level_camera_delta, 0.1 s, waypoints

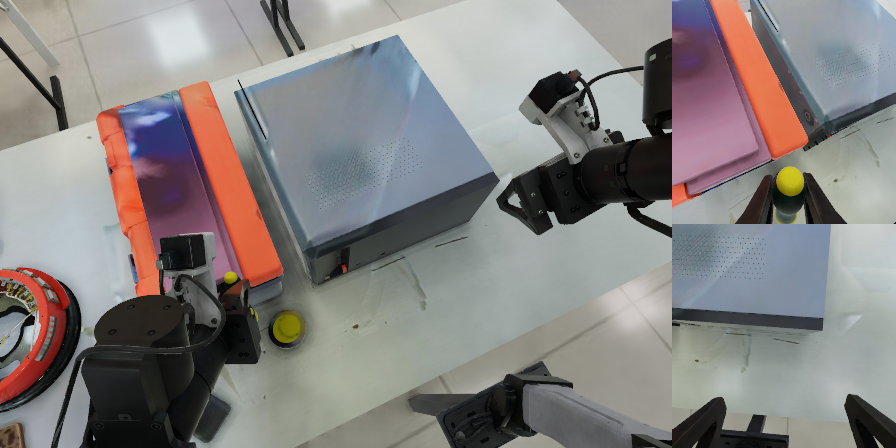R 249 422 240, -23 89 39, 88 1 48, 90. L -123 457 117, 10 63 77, 99 -15 0, 23. Camera 713, 0 91 41, 100 0 0

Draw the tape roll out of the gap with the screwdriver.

R464524467506489506501 L425504448461502497477
